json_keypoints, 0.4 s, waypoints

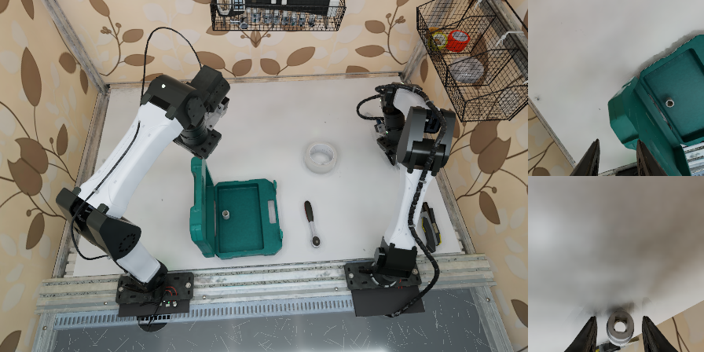R 360 -444 20, -35 -31 -89, 30 -93 21, 38. L 275 161 271, 30 9 -95, -53 -81 -24, 33. Camera -175 31 917, 49 -3 -87, -6 -100 0
{"right": {"points": [402.5, -407.3, 126.7, 352.0, -417.2, 14.5, 369.0, -471.0, 26.4]}, "left": {"points": [239.5, 150.7, 385.0, 260.8, 139.9, 264.4, 289.0, 182.6, 277.1]}}

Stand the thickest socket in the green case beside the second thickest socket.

{"right": {"points": [400.6, -406.8, 127.6, 348.4, -416.5, 16.3, 365.2, -469.3, 27.4]}, "left": {"points": [262.3, 233.6, 364.3, 309.7, 227.2, 250.7, 318.3, 281.1, 265.3]}}
